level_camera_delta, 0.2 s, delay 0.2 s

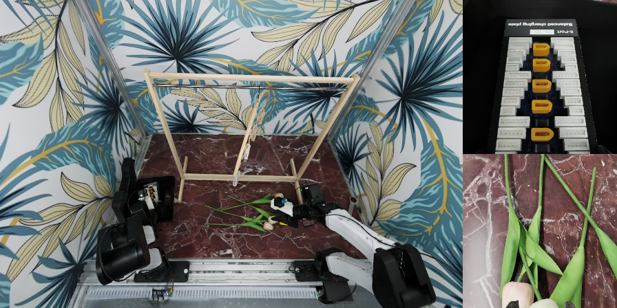R 197 792 301, -75 65 14, 19 1 98, 30. L -351 858 369, -26 60 76, 94 -2 33, 68. Camera 879, 2 78 62, 100 -2 0

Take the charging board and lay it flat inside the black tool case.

L496502496501498502515
